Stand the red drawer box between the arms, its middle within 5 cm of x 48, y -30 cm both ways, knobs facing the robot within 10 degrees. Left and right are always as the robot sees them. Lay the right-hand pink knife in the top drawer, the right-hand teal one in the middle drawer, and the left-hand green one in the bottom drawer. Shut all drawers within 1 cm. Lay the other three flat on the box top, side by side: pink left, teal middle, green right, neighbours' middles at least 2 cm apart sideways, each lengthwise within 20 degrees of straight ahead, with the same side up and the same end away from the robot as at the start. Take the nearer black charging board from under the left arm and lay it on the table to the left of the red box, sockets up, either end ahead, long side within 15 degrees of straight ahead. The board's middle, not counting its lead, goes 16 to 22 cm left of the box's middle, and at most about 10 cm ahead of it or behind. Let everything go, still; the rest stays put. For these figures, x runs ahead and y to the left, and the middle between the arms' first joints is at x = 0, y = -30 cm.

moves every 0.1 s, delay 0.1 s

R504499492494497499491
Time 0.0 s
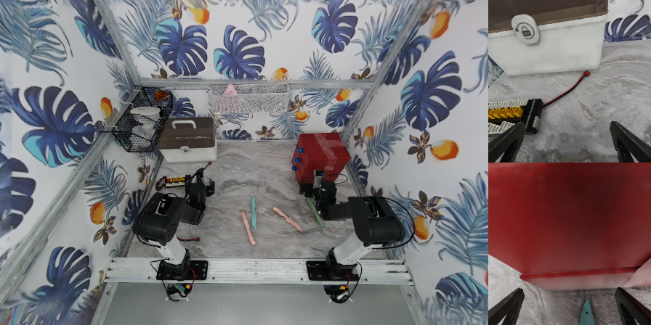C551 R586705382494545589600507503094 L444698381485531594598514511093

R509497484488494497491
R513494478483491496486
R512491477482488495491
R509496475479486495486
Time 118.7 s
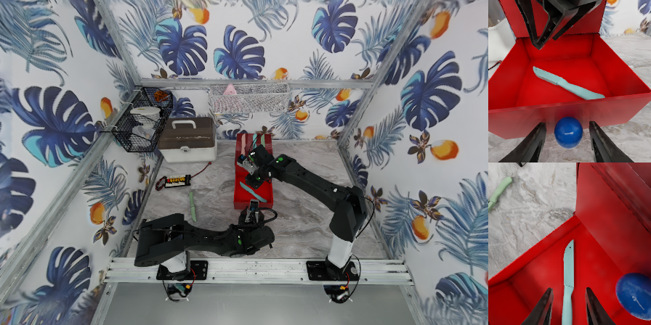C551 R505674364460586532563500578033 L510687337514532594599502484049

R541482481497500497500
R547479481
R545476480
R546482478501498502500
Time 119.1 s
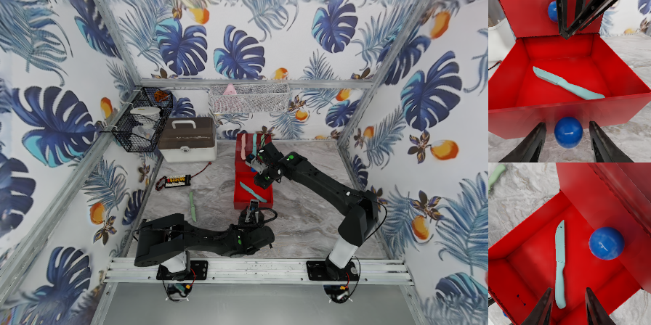C551 R517671361464588531565500576033 L510687337514532594599502484049

R532486482501497502500
R531489484503500504500 L500501508
R532490485505502506500 L500501517
R534490485505504506500 L501500520
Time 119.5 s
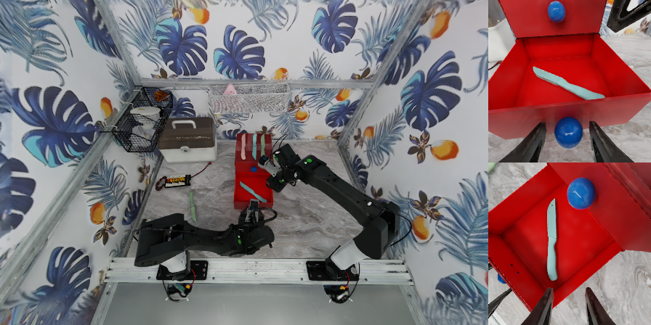C551 R527669357464588531566500575033 L510687337514532594599502484049

R526489492510507509507 L502500529
R515493497513508511507 L505501536
R510499499513509511500 L506502538
R509501504514512511500 L509501540
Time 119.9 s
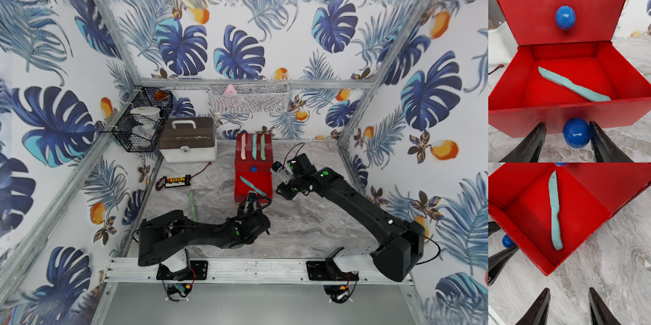C551 R539673350463585537571500571040 L508687347512532594599501487049

R509499509516515512500 L511499541500503501500
R509497510516515511500 L512499540500503500500
R509497510517515512507 L512498542501503500500
R509496511518516512507 L511498543501503500500
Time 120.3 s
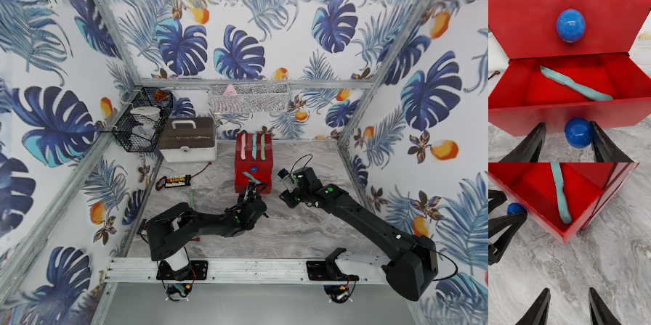C551 R543679349463580547578499563040 L508687358511533594599502488049

R508497510517515512500 L512498541501504500500
R509498510519517513500 L512498536500504499500
R511500511521519514500 L511499532500504499500
R508494510518515512500 L511499530501503499500
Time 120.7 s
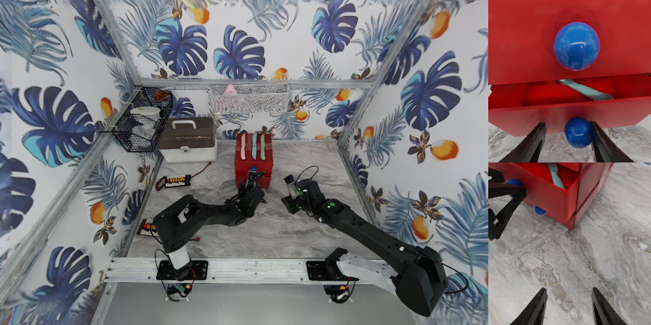C551 R547685348465572560585498552046 L508687371511533594599503487049

R503483512514510510500 L511499529501503499500
R497473515512506508500 L511499521501503499500
R496476512510504507500 L511499513501503498500
R497480508508503505500 L508494493501503498500
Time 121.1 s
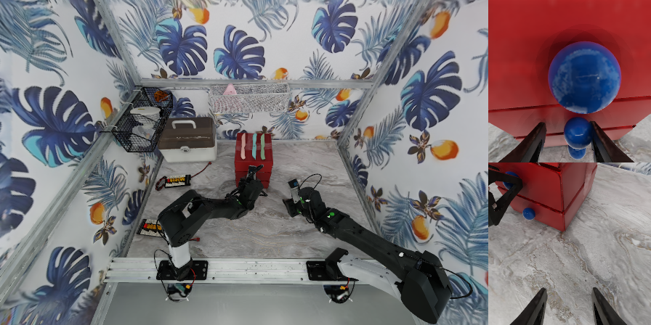C551 R549688349468564570591498542046 L508687378511534593599503487049

R498482506506502505500 L506490479501503497500
R498484505506502504500 L505488472501502497500
R498485505505502504500 L492489468498500498500
R498485505505502504500 L480493470495496498500
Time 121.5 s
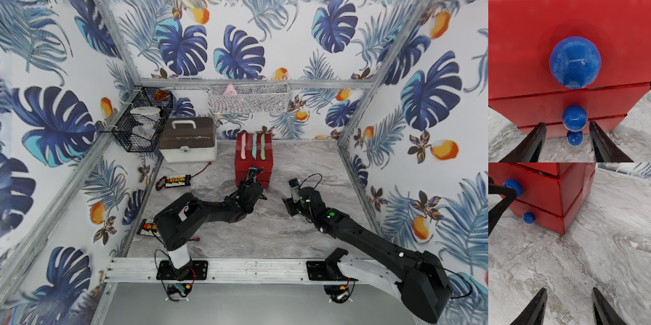C551 R549687350468563571591499541046 L509685373514533593599503484049

R498485505505501504500 L473500474493494499500
R486491510508504505500 L466508479490493500500
R473496514511507505500 L462514483488492501500
R463503518512510506500 L457519483486492501500
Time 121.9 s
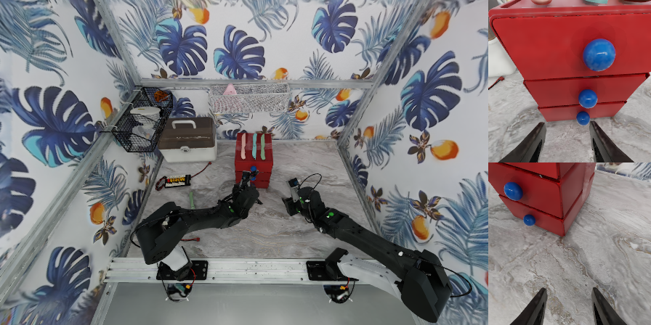C551 R547688350468561572591498541046 L501683365511538592599501488049

R475498517511510506500 L468516488488494501500
R478492522514513509500 L469517487487495500500
R474489524516514510500 L469518485486495500500
R466495524516514509500 L461519482485494500500
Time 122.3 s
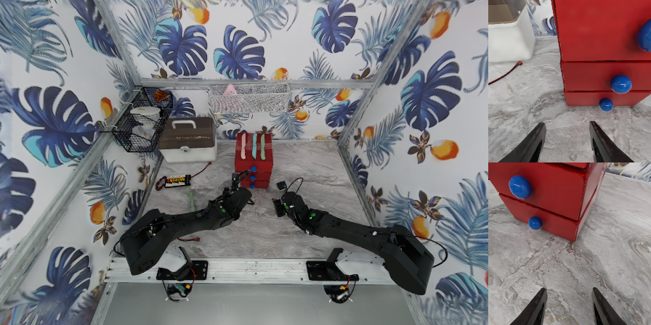C551 R538694353473558577593496536046 L489685362504547588600501495049

R474491519514511509500 L471516486488496500500
R472482524516513511500 L472517485487496499500
R467477527518514513500 L470519484486496499500
R458485527518514512500 L462520482484495499500
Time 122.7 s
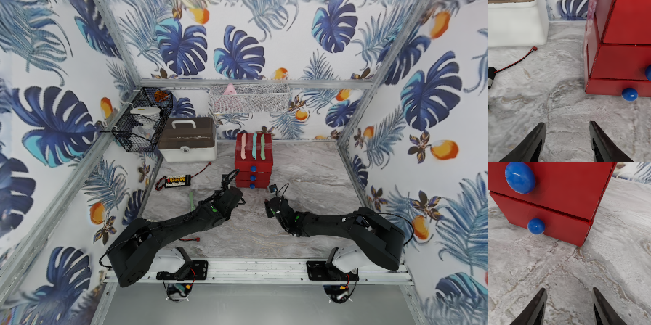C551 R530701356479552583596493529046 L478688359498556583600501502049

R470486520514511510500 L472515485488496499500
R474485520514512510500 L473516484487497499500
R473484522514512511500 L471518482486496499500
R465491524515512510500 L462519481484495499500
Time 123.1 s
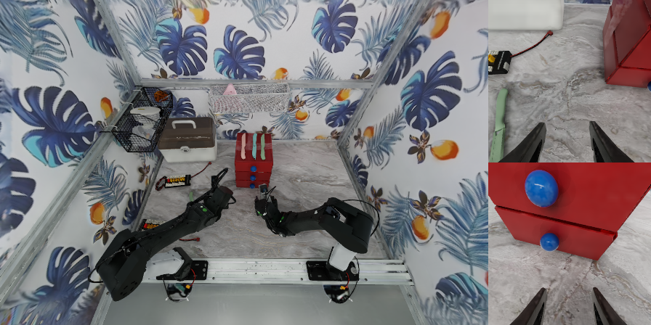C551 R520703361484544589598493521046 L468691355494564577600500508049

R474492518511510508500 L474515484487497499500
R485490520509508507500 L475516483487498499500
R492486524508507507500 L473518482485498499500
R492489528507505507500 L464519480484496498500
